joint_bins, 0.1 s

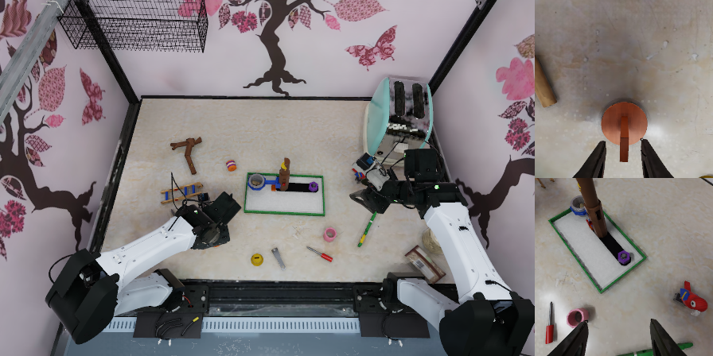R joints 2 62 50 -48 -30 -40, 258 -213 178, 43 51 -75, 76 -65 0, 56. L joints -41 69 36 -49 -12 -54, 170 200 50, 25 7 -97, 25 -97 -1, 32. Camera -120 42 918, 49 0 -87, 0 -100 0

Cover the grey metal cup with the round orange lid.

128 128 128 128 128 128 156 128 129 127 130 128 128 88
